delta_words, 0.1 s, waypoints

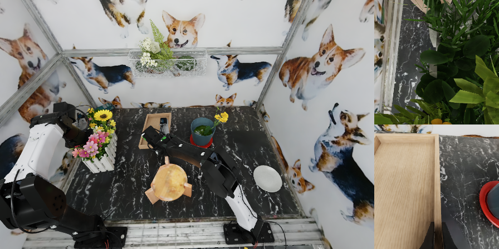R -107 689 481, 2 67 74, 100 -6 2, 9. L -454 605 390, -8 96 28, 98 2 22, 6. Camera 794, 0 77 64, 100 0 0

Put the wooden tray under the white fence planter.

R left 67 down 12 away 2 tipaway 5 cw 2 tipleft 4 close 9 L right 1 up 17 near 3 tipaway 3 tipright 1 close 6
